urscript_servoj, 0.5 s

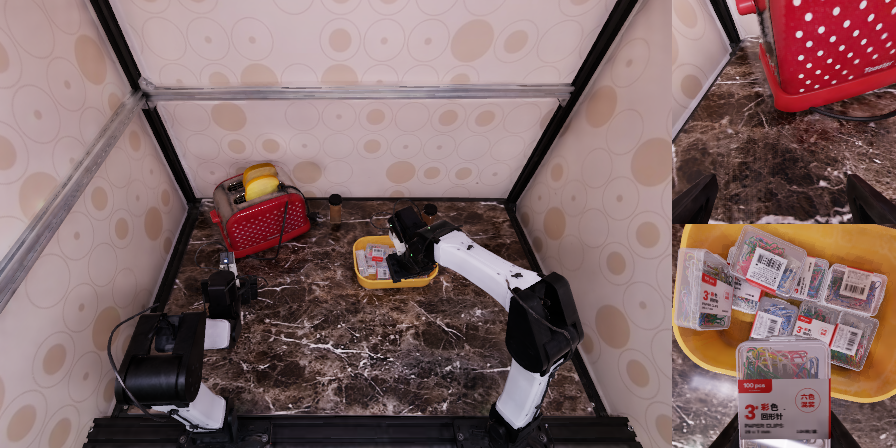R joints 29 105 84 -52 5 12, 366 -119 121, 30 6 -95, 26 -96 2, 49. L joints 2 91 22 39 -11 3, 375 348 76, 85 22 -47, 18 -97 -14, 94. Camera -123 64 895, 65 -1 -76, 0 -100 0
servoj([0.5090, 1.8408, 1.4730, -0.9079, 0.0907, 0.2178]) # right
rq_move(123) # right
servoj([0.0276, 1.5802, 0.3867, 0.6893, -0.1933, 0.0581]) # left
rq_move(0) # left

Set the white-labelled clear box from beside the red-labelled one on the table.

servoj([0.6463, 1.6434, 1.2745, -0.8466, 0.0886, 0.1968]) # right
rq_move(153) # right
